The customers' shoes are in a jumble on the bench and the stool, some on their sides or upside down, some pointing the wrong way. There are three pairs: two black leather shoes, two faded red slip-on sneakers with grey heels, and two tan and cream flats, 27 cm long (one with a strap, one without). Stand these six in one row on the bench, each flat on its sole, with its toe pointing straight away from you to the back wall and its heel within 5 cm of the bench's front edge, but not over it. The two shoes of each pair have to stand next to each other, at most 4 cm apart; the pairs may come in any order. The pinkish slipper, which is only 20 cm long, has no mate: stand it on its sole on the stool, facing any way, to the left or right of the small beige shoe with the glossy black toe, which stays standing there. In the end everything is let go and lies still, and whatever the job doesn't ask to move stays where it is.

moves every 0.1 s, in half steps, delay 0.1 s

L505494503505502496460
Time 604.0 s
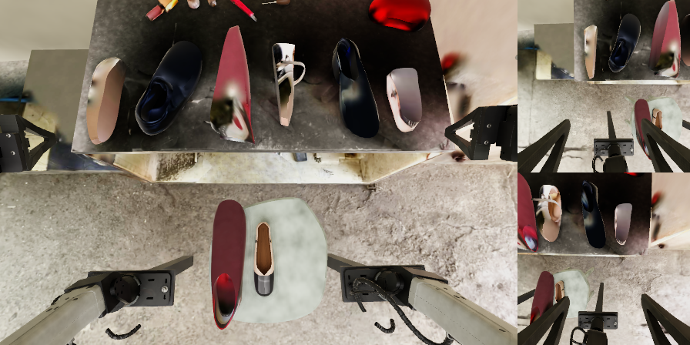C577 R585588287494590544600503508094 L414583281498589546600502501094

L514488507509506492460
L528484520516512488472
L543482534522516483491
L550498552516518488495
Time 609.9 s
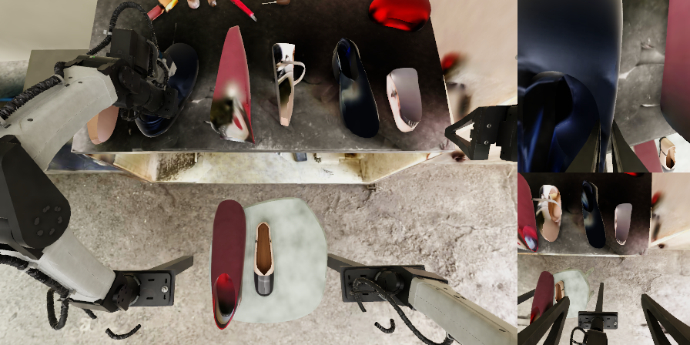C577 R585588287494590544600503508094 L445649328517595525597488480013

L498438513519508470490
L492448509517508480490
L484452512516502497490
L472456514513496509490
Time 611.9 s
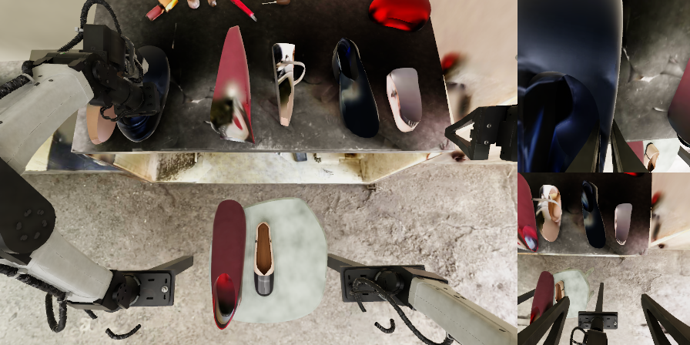C577 R585588287494590544600503508094 L434645328510596526599488506013

L511466525516506500490
L510488521510506499490
L509502513504506499490
L508508509
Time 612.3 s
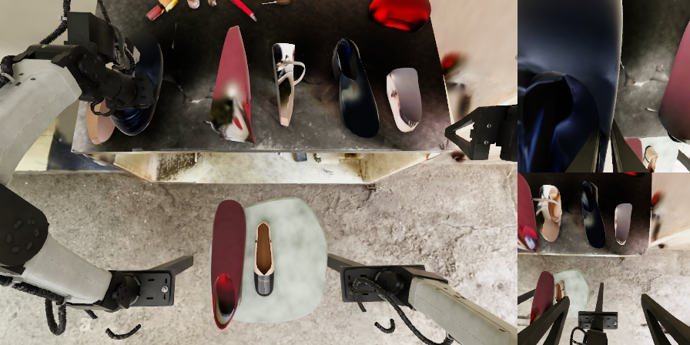C577 R585588287494590544600503508094 L433639330509594532599488506013

L508508509
L508508509
L507508508
L505510503
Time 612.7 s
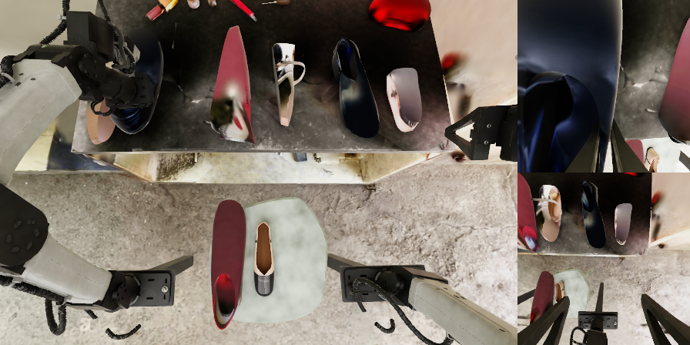C577 R585588287494590544600503508094 L433638331509594534599488505013

L506510500
L504510499
L504510499
L502510499
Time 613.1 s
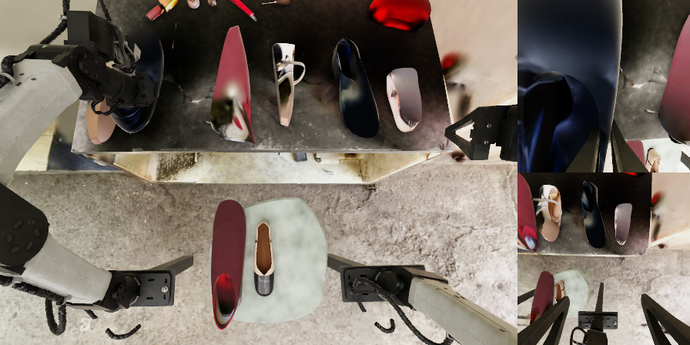C577 R585588287494590544600503508094 L434638331509593534599488504013

L502510499
L502510499
L502508499
L500506500
hold
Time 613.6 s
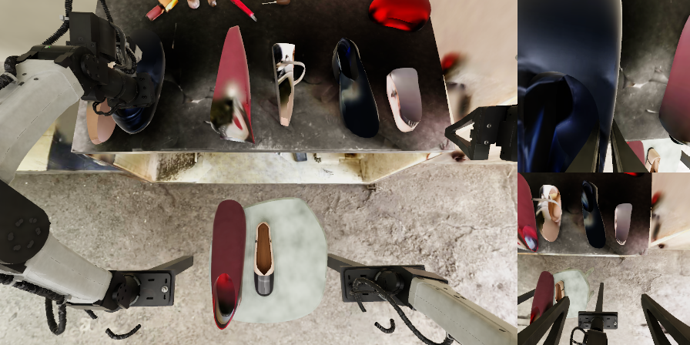C577 R585588287494590544600503508094 L434639331510594534599488504013

hold
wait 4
L507500499499496493490
L516498500498494486490
L520494501500490482490
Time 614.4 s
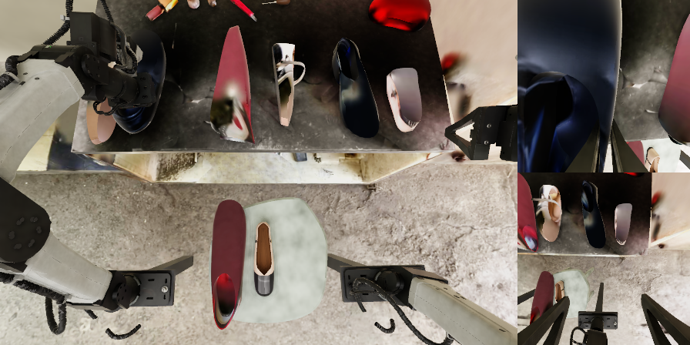C577 R585588287494590544600503508094 L435639331511594533599487504012

L521490503503488479490
L497494500500496497490
L476498497499506514490
L470512496497510518490
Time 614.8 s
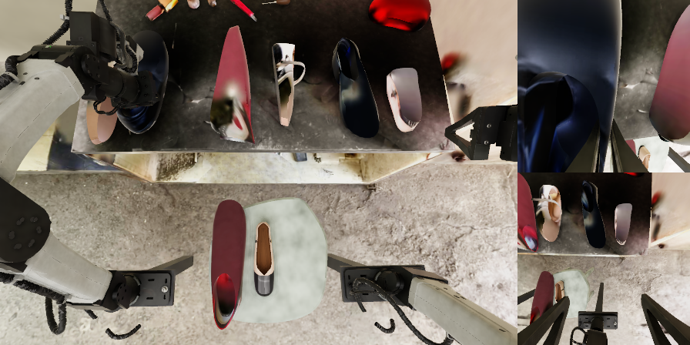C577 R585588287494590544600503508094 L437639332516593534598481505012

L471522494496510520490
L470534489492508518490
L470536489492504518490
L472528490492502515490
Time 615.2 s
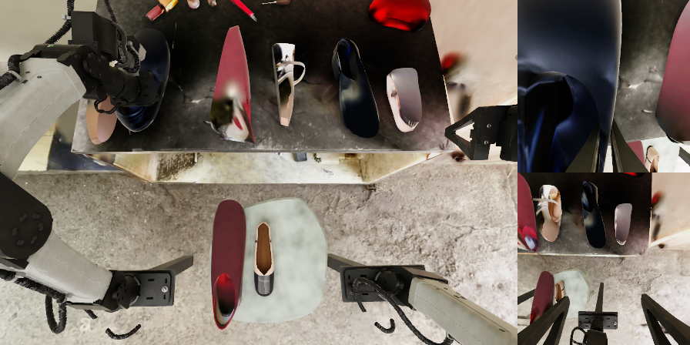C577 R585588287494590544600503508094 L436640332514593533599486499012

L475524490495500512490
L478524490497498508490
L479528491497498508490
L481532490497496508490
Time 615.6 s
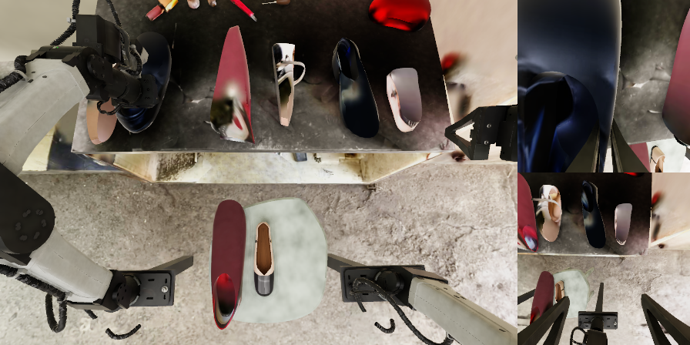C577 R585588287494590544600503508094 L435642332512594532599488498012

L480534489495496507490
L478534484494496508490
L480532483494496508490
L480530480492496507490
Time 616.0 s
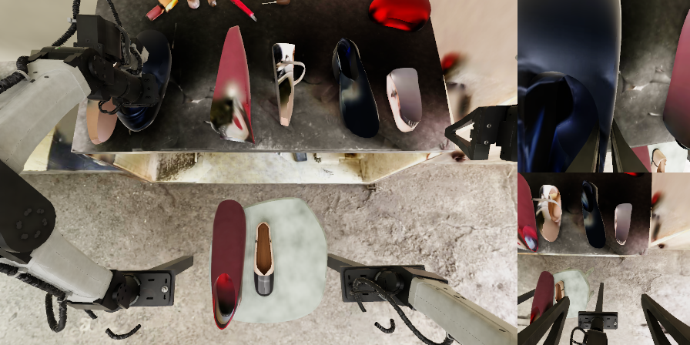C577 R585588287494590544600503508094 L435643333512593534599488497012

L480530480492496507490
L480528480492496507490
L481524482492496507490
L487514491497498505490
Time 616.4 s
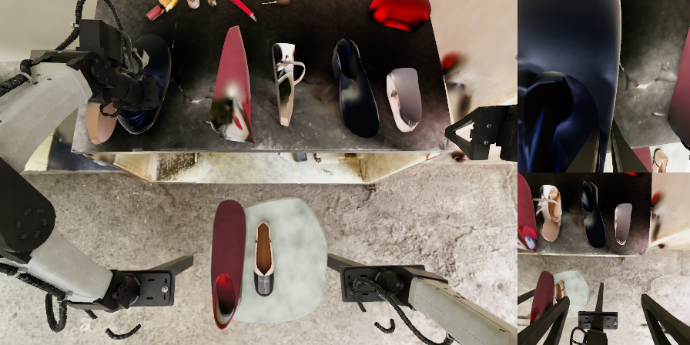C577 R585588287494590544600503508094 L434645332511594532599489498012

L492506497
hold
hold
hold
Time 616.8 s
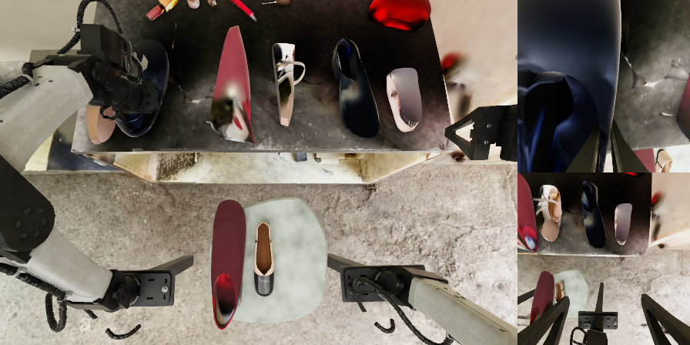C577 R585588287494590544600503508094 L432647331508595531600491499012

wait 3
L502516499501500502490
L502532499504500502490
L502540499505500503490
L503538503505500503490
L504522505505498503506
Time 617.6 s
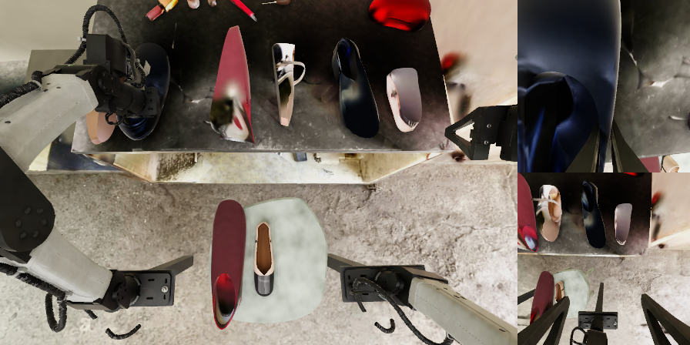C577 R585588287494590544600503508094 L432651330507594533600493499012

L506514500
L504510499
L506508498
L506508498
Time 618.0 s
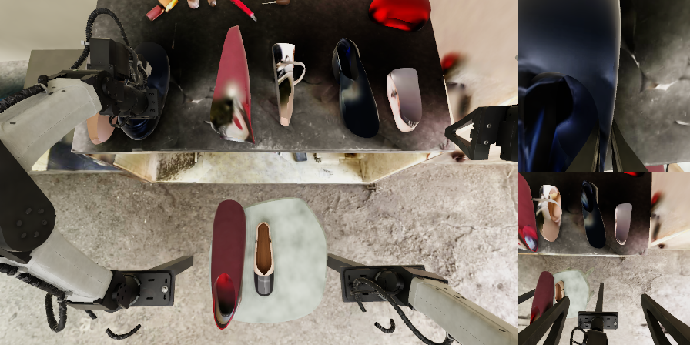C577 R585588287494590544600503508094 L432652331506594534600494499013

L506508498499500498522
L504508499499498498522
L505508493497498497514
L503514482490498498500
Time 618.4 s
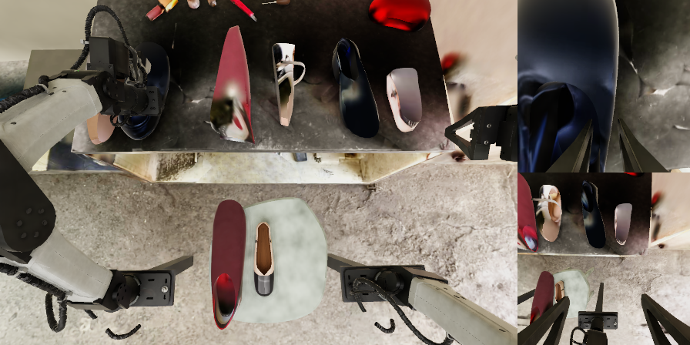C577 R585588287494590544600503508094 L432652333506592538600495499033

L503514479490500498500
L503512482490500498500
L502498477490500498500
L500482476490500498500
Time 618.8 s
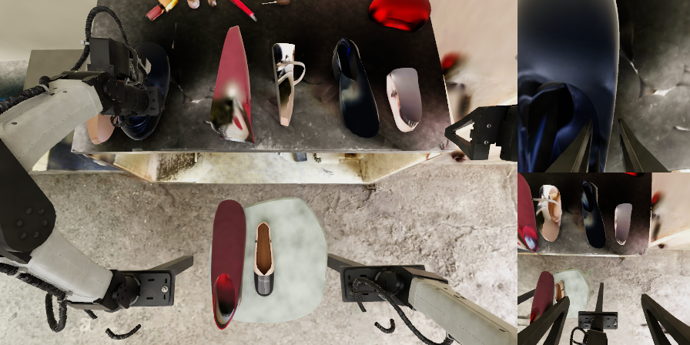C577 R585588287494590544600503508094 L432652333506592538600494499034

L499452474493500498500
L497422476
L503396485500502494500
L506372498506504492500
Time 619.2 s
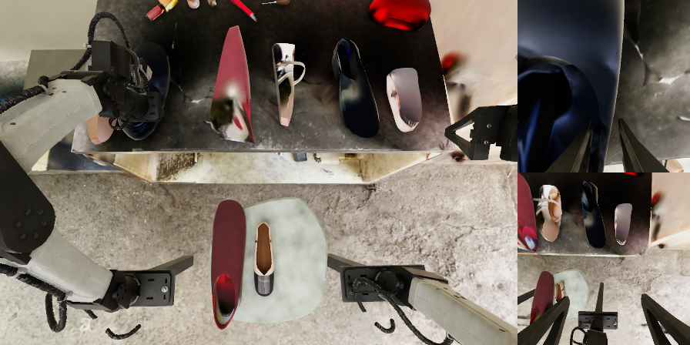C577 R585588287494590544600503508094 L432652327505595530600494500034

L529366515510510478500
L554376517510516465500
L589384521513520460540
L616386524517524459540
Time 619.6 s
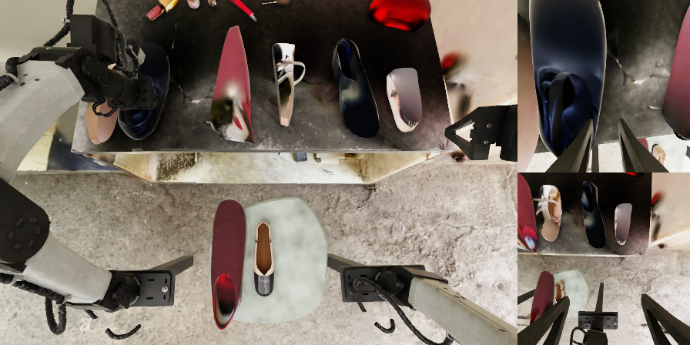C577 R585588287494590544600503508094 L435639330513594533599487497044

L640390530519522473540
L659390534522518486521
L657404538518510508511
L640430540512498526500
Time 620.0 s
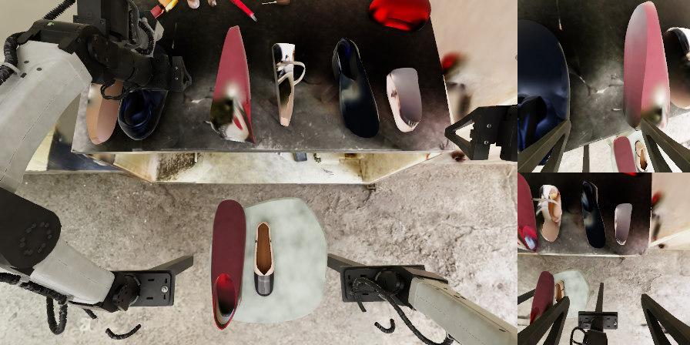C577 R585588287494590544600503508094 L455624336527588540596478484093

L612466541513488536500
L590492536516482539500
L563514536524482527500
L552518548536486517500
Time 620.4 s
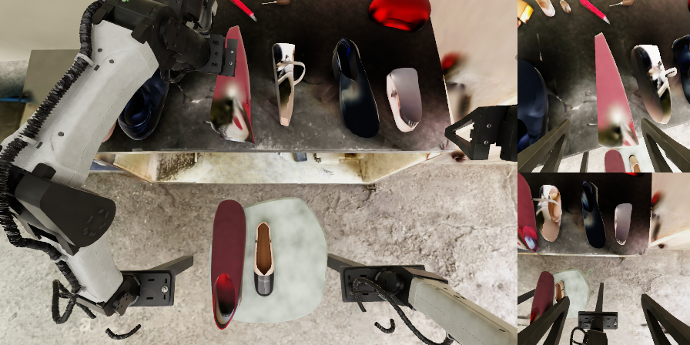C577 R585588287494590544600503508094 L480618342516586548598493481093

L531526555536490505500
L522528565536492498500
L515514563530494495500
L513506558524496495500
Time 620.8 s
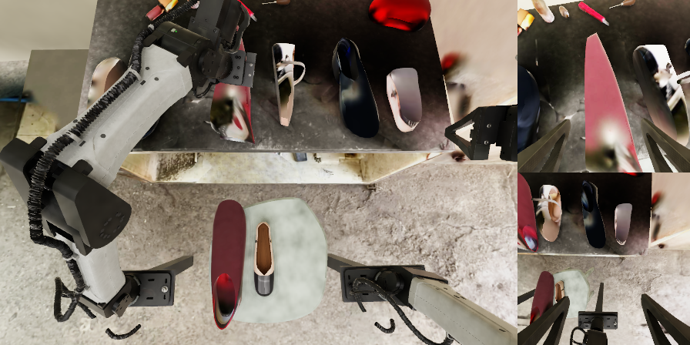C577 R585588287494590544600503508094 L485627345510582556599500483093

L508504543519496497500
L504502529513498500500
L500500521510498499500
L500498518508498501500
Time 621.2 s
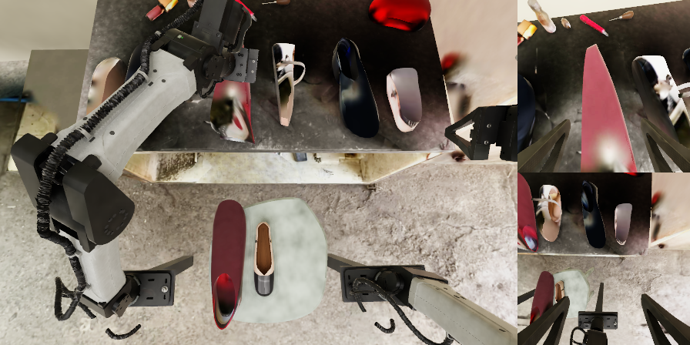C577 R585588287494590544600503508094 L487628349511579561599499484093

L500498518507498499500
L499498517506498500500
L499498514
L499498511
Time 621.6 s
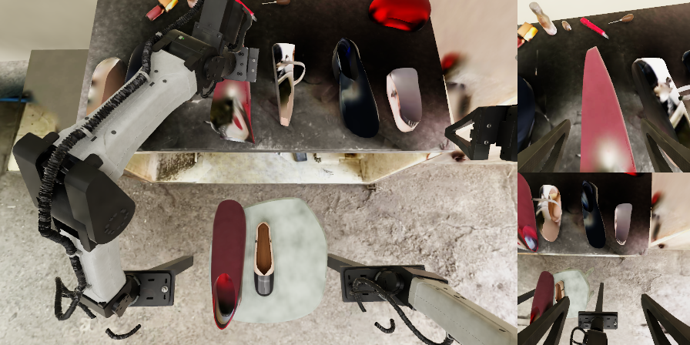C577 R585588287494590544600503508094 L487628350510578562599499484093

L501490510
L501486507
L501486507
L500486506
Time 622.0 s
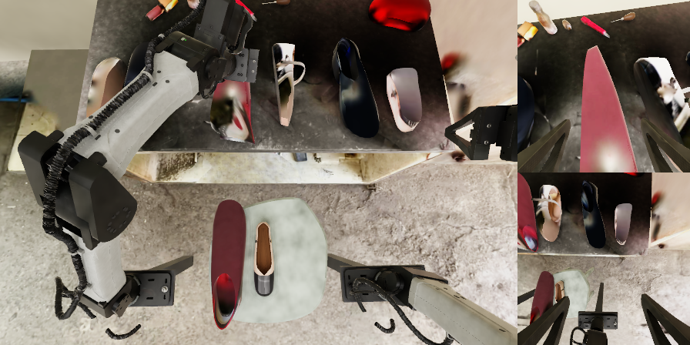C577 R585588287494590544600503508094 L487629350510578562599500485093

L501488504
L498494501
hold
hold
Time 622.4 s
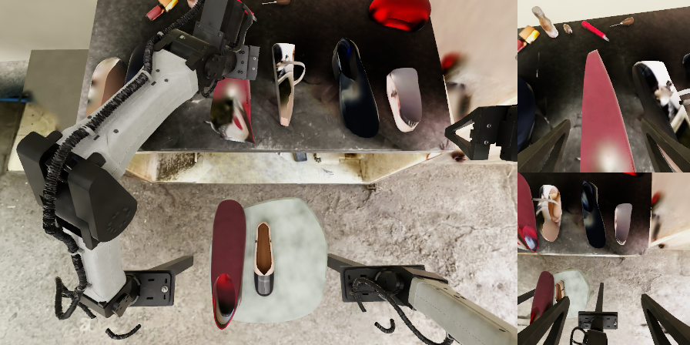C577 R585588287494590544600503508094 L487627351510577563599500485093

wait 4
L501514504
L502526511502500499500
L503552524
L502578536503500500500
L503586534
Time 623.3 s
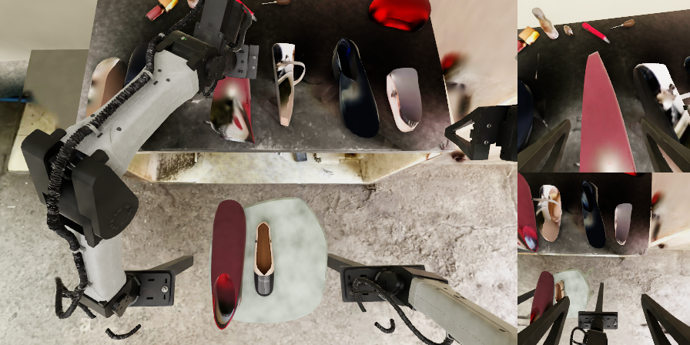C577 R585588287494590544600503508094 L487630354510576565599499485093

L505580530
L507558523
L508536522
L507514518506504498500
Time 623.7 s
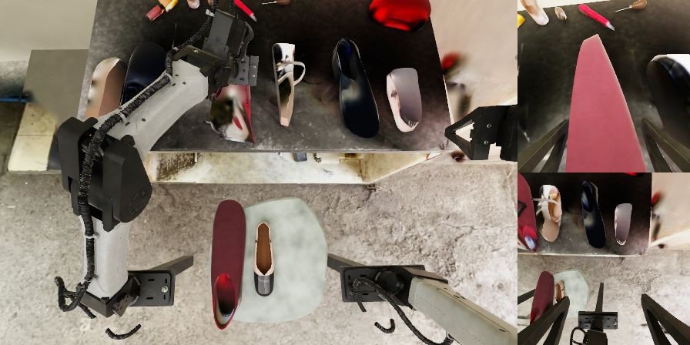C577 R585588287494590544600503508094 L487643357509577563599500486093

L506502513506504498500
L505496509
L507500505
L507500502
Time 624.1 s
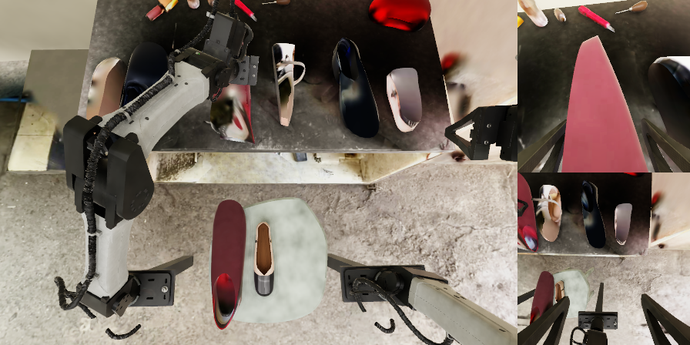C577 R585588287494590544600503508094 L487644359509576564599500486093

L507502502
L506502500500502500460
L506504500499502498460
L504504499499502498474
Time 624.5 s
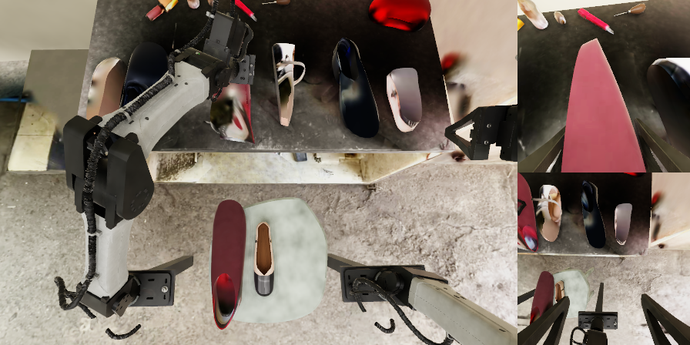C577 R585588287494590544600503508094 L487644359510575565599500485070

L503504497499502498485
L502504499499502498485
L502504499499500498485
L502486499
L502468499
L502436499
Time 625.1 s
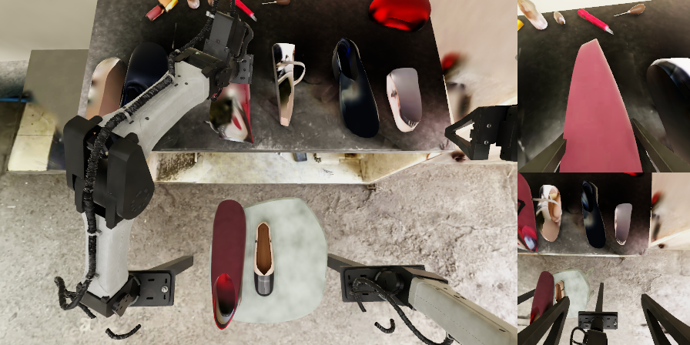C577 R585588287494590544600503508094 L487643359510575565599500485065

L502404499
L503398500502496496490
L503406500503494492490
L500440494500494494490
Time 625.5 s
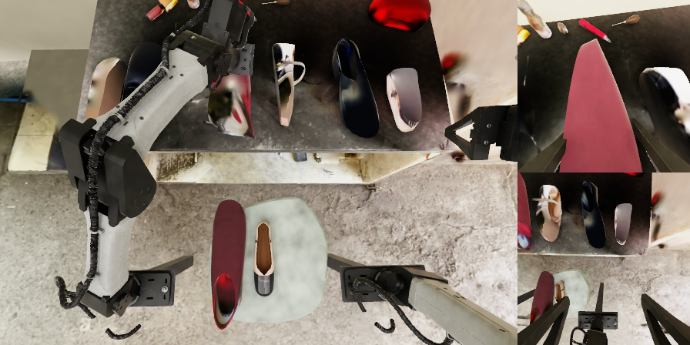C577 R585588287494590544600503508094 L488634361510575565599499485065

L498470489497494497490
L498478491497496497490
L502476496502496496490
L502470499503496495490
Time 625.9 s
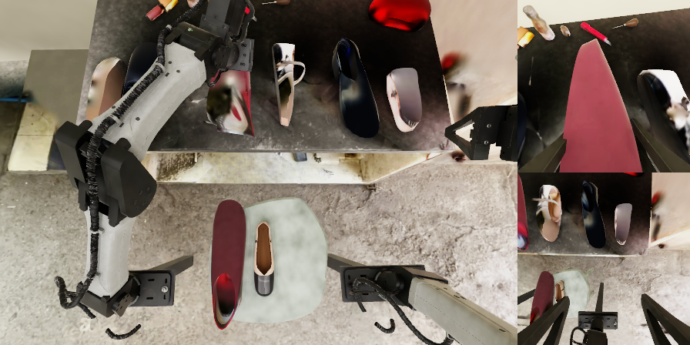C577 R585588287494590544600503508094 L488633360510577563599500485065

L503464500505496493490
L503464500506496495490
L504466502506498495490
L504468502506498498490
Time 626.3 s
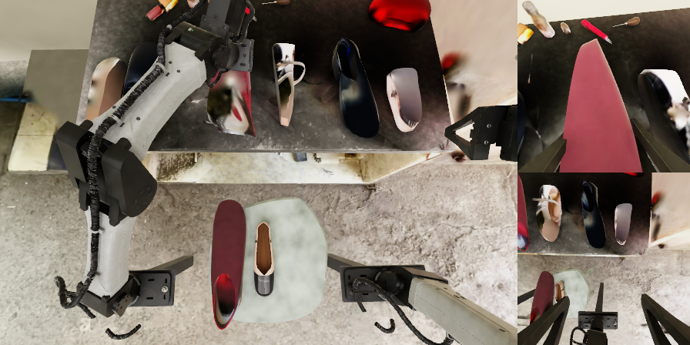C577 R585588287494590544600503508094 L488633360509577563599498487065

L501468502506500498490
L501472502
L498480501
L500480500
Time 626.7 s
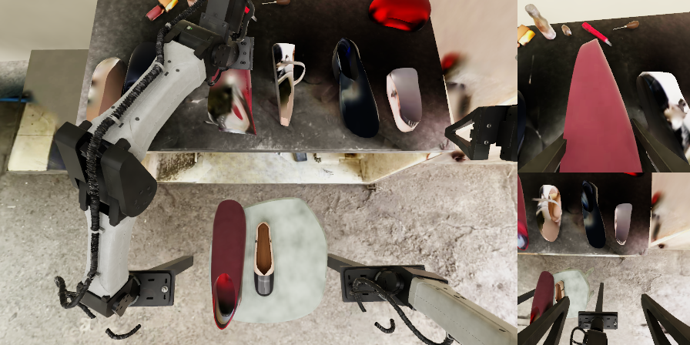C577 R585588287494590544600503508094 L488631360510577563599498488065

L500480500
L500482500
L500482500
L500484500
L500488500
hold
L498504501
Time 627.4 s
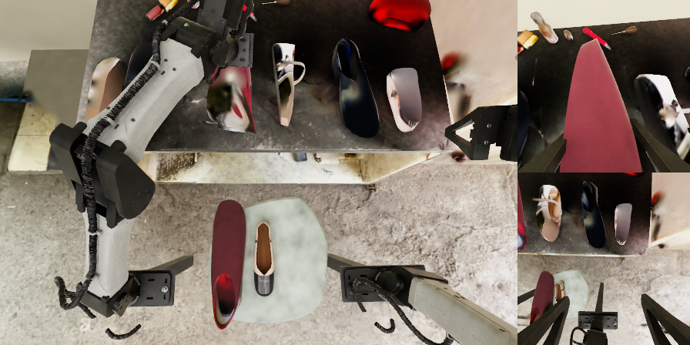C577 R585588287494590544600503508094 L488628360510575565599497487065

L498508501
L498508501
L500508500
L500508500
L500508500
L501504504503502503490
L505502509507506505490
L508500506505496493490
L508498506501486480490
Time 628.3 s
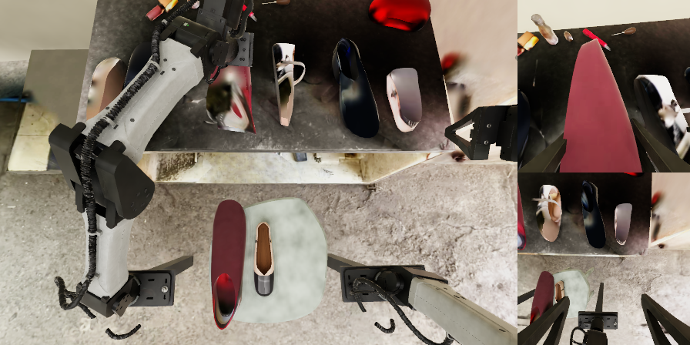C577 R585588287494590544600503508094 L488628360511575565599497487065

L510502502492488454490
L511502501482492431490
L513500500480502409490
L510490505479504396490
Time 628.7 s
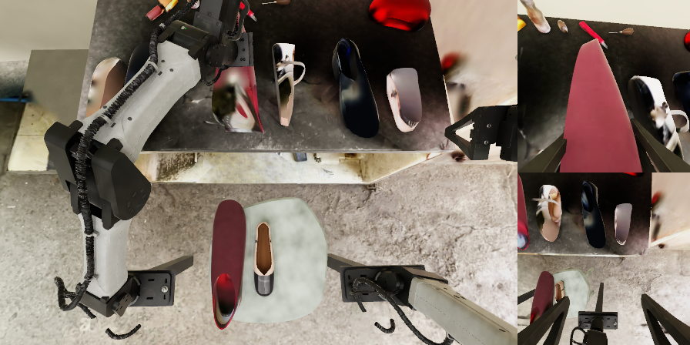C577 R585588287494590544600503508094 L489630360521576562598479492065

L514482507487504390490
L528474508493502385490
L545476506502498390490
L550474509508494396490
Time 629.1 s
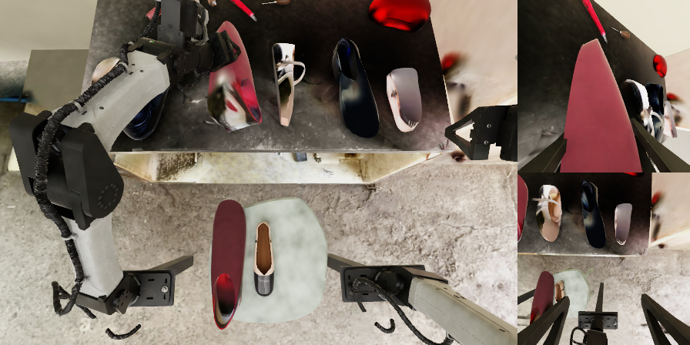C577 R585588287494590544600503508094 L484635360549566557578438504065

L552476511513494414490
L544478515518496432490
L534484515517500456490
L526508509512506471490
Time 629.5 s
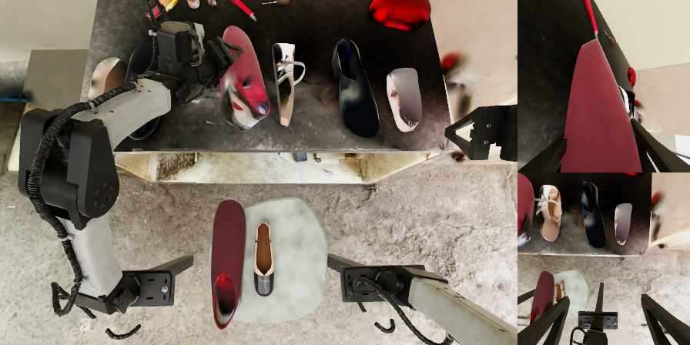C577 R585588287494590544600503508094 L487635362563544564552415508065

L521528500504508483490
L518546493498510489490
L515558490493510492490
L514562488492510494490
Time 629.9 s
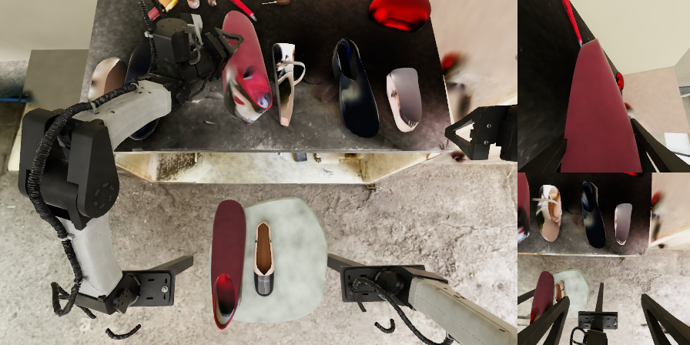C577 R585588287494590544600503508094 L488629364565534568545411502065

L514564488490510495490
L514564488490510495490
L511562488492508497490
L508544491493504498490
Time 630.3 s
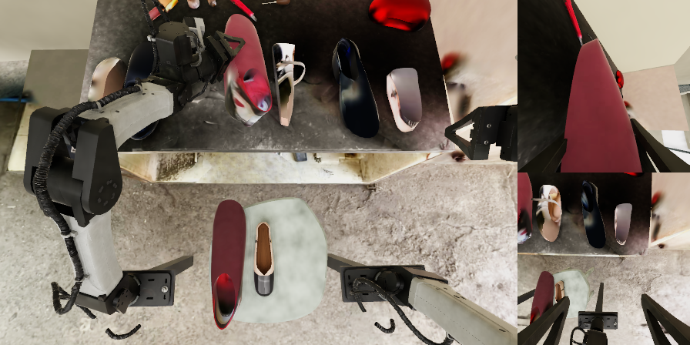C577 R585588287494590544600503508094 L489633363567534565544410502065

L505516496
L503490503
L504480505
L503484503
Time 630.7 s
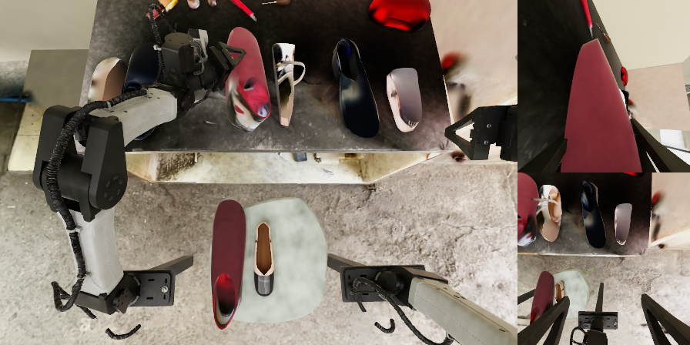C577 R585588287494590544600503508094 L490639362568536563543410505065

L501488502
L501490502
L501490502
L501490502
L501490502
L501490502
L501490502
L501490502
L500490503
L500490503
L498490504
L497492503
L497492503
L498508501
L500526500502498499490
L500536500502496496490
L502548499
